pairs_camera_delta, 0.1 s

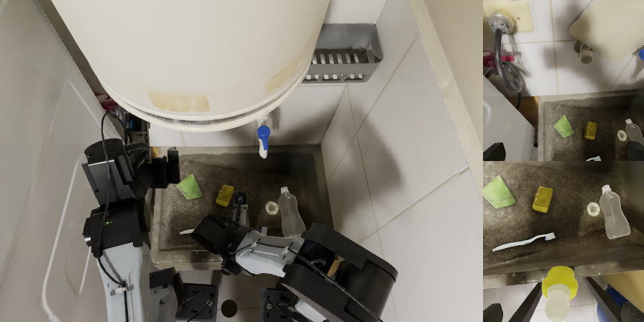R -8 185 868, 3 -4 100, 100 8 -2, 92. L -187 -21 697, 4 -50 87, 100 5 -2, 92. Camera 1097, 1 -44 -90

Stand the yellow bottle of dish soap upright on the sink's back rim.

R: position x=-1 y=+8 z=+9 rotation rx=+0.4 ry=+0.8 rz=+1.0 | L: position x=+0 y=+0 z=+0
